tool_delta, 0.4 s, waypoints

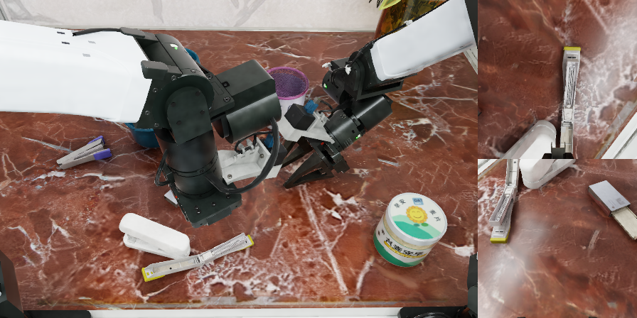R 86 522 415, -76 53 -37, -43 1 90, 38. L -30 469 299, 11 99 6, 47 1 -88, 7. Camera 571, 2 76 65, 100 -2 0

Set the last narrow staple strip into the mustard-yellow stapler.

R500500500500500501499 L513510534499502499497
